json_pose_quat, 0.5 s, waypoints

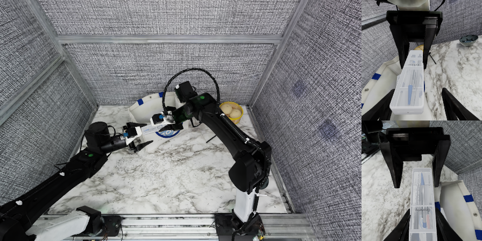R 337 32 283, 0 79 -61, 84 33 42, 36. L 308 89 266, 48 -86 -19, -83 -37 -42, 74. Camera -58 -56 795, 64 0 -77, -1 -100 0
{"right": {"position": [0.337, 0.032, 0.283], "rotation": [0.212, -0.431, -0.788, -0.385], "gripper": 0.036}, "left": {"position": [0.308, 0.089, 0.266], "rotation": [0.193, 0.563, -0.528, 0.606], "gripper": 0.074}}

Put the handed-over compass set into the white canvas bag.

{"right": {"position": [0.337, 0.030, 0.286], "rotation": [0.206, -0.430, -0.789, -0.387], "gripper": 0.000}, "left": {"position": [0.312, 0.090, 0.279], "rotation": [0.183, 0.555, -0.526, 0.619]}}
